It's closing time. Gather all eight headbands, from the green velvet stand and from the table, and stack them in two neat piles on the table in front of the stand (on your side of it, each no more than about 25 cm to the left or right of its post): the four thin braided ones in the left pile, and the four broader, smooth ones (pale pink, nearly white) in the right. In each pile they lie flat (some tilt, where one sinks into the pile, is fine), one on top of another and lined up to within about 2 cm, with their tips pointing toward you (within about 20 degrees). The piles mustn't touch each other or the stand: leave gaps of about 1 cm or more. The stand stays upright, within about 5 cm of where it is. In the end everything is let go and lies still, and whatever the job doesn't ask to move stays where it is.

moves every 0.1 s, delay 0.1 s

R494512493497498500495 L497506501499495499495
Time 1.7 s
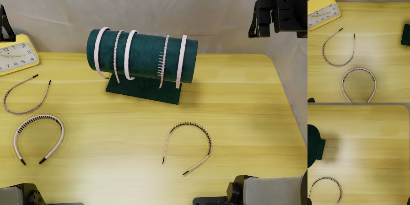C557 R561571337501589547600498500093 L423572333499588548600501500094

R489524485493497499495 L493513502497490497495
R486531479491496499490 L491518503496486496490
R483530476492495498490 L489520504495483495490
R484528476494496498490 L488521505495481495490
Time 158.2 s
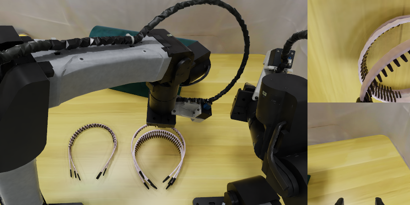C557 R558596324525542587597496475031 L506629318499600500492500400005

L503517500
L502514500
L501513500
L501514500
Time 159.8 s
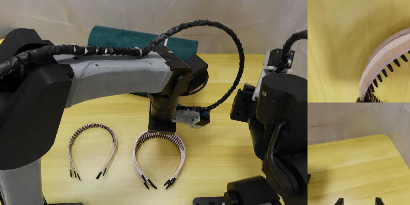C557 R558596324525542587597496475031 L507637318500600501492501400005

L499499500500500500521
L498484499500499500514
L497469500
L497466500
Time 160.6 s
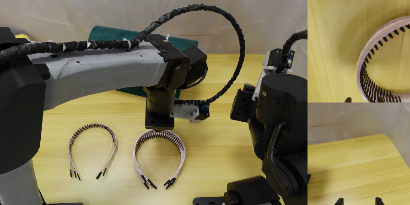C557 R558596324525542587597496475031 L503629317501600502498502400026

L465477503504483496500
L467480502505483496500
L467480504505482495500
L470483503505484496500
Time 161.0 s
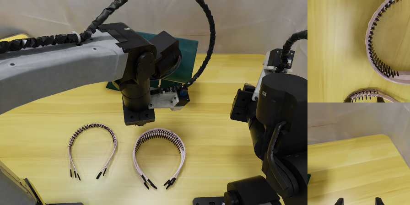C557 R558596324525542587597496475031 L492623318504600506515505401026

R485500503 L471479505506484494500
R471500505 L473480504506485495500
R463500507 L469482503505484495500
R469497507501508501500 L468480504505483495500
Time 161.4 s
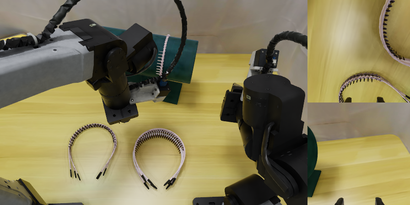C557 R549598325517544588598495483031 L482619318506599511531508405026

R473488507504512502500 L468480502505483495500
R474483508506512503500 L468481501505484495500
R471483508507511504500 L467482500505484495500
R470485508506510504500 L467482500505483495500
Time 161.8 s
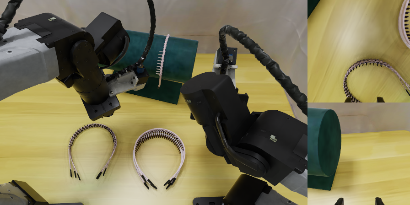C557 R536600327518547586598492483031 L472614320508598517547511412026

R469486508506509503500 L468483500504484495500
R467487509506508503500 L469483500504484495500
R466488508506507503500 L470483500504485495500
R468487507505506503500 L472484498504486495500
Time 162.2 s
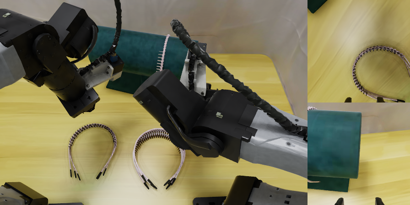C557 R525600330521547586598492480031 L463610320508597521560512421026

R478487506505506502500 L481487497503490495500
R483489505505505501500 L484489497503491495500
R486491504504505500500 L487490498502493496500
R485491504504504499500 L487490498503493496500
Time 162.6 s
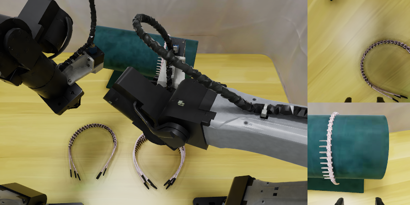C557 R514599331522546586597496478031 L454607321508596525571513430026

R486491504503503499500 L489490498503494496500
R490491503503503498500 L491489499503495496500
R492492503503503498500 L493491499503496497500
R492492503503502498500 L494491499503496497500
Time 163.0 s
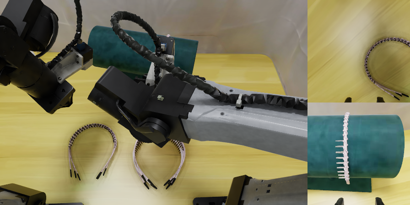C557 R509598332522546586597497477031 L451606320507596526576512436026

R493493503503502497500 L495490499504497497500
R492492503504502497500 L494489500504496497500
R493492503504502497500 L494490500504497497500
R496493503503502497500 L496491500503498497500
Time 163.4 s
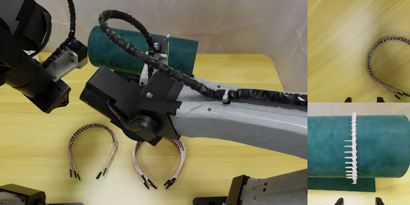C557 R506599333522546586597497476031 L449605320507596527578512438026

R499492502503502497500 L499492500503499497500
R500492502503502497500 L501492500503500497500
R500492502503502497500 L501492500503500497500
R501493502503502497500 L500492500503500498500
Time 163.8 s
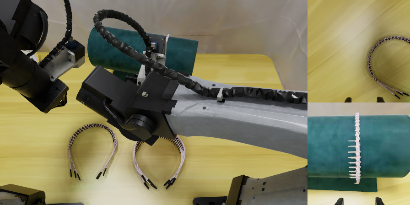C557 R505598333522546586597497476031 L448605320507596527579511439026

R501493502503502497500 L500492500503500498500
R501494501503501498500 L501494501
R501496501 L501496501
R501498500 L500497502
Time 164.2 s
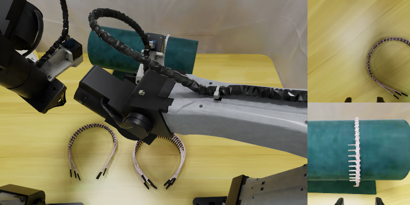C557 R505597333524544587597496475031 L448604320509595529579511440026

L500497502
L500498502
hold
hold
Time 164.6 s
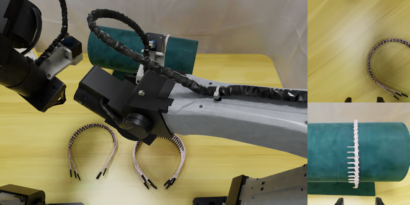C557 R506596333525543587597496475031 L448603320510595530579511440026

hold
R500506510499500500500
R501511518
R501514522499500500500
R502518522
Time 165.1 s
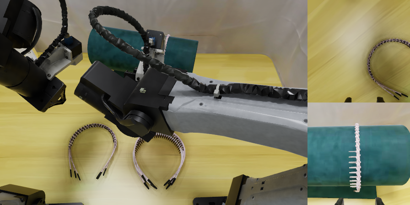C557 R506596336525542587596497474031 L448603320510595530579511440026

R500518518
R499516515
R498513511
R498513509
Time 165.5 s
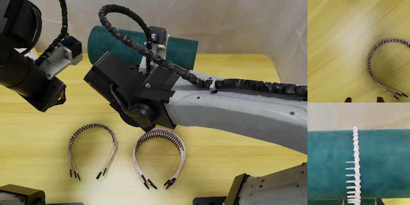C557 R507599341527541587596496473031 L448603320510595530579511440026

R499513509
R501515509
R502515510
R501514509
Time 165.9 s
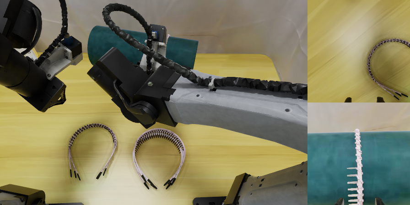C557 R507600344526541587596496473031 L448603320510595530579511440026

R500513507
R499511504
R499511502
R500511502
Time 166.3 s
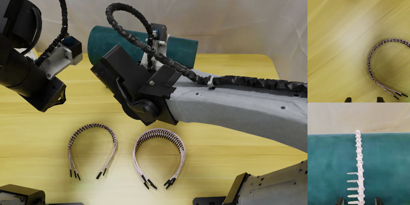C557 R508600345526541587596496473031 L448603320510595530579511440026

R500511501
R500511501
R500509501
R500505501
